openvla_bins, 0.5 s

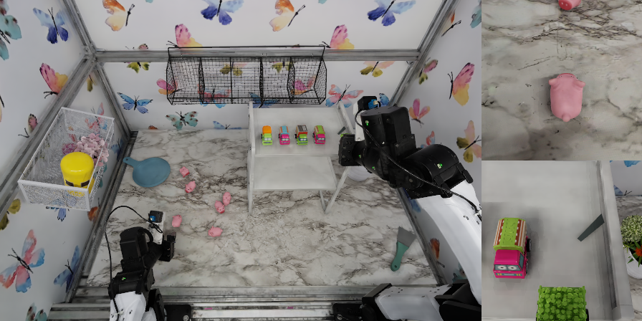R 267 -43 648, -1 -27 96, 100 -2 1, 25. L -239 234 834, 12 -22 97, 99 12 -10, 50. Camera 872, 1 -63 -77

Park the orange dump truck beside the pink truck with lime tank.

126 105 164 132 125 130 58 129 105 155 153 123 127 145
